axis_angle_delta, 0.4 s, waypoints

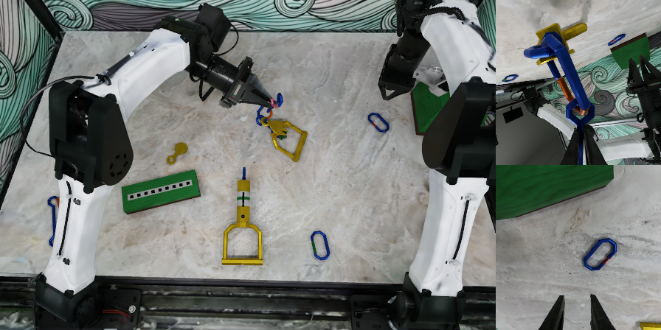R 477 -327 90, 5 -8 -100, -93 35 -8, 24. L 398 -42 147, -29 -86 -43, 83 -45 34, 6. Camera -2 -18 698, 42 3 -91, 2 -100 -2

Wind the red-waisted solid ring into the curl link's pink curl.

right position: -1.6 -0.3 -2.1; rotation: -0.42 0.69 -0.60 9.9; gripper: 2.4
left position: -0.3 0.3 -1.3; rotation: 0.34 0.93 0.12 4.5; gripper: 0.0
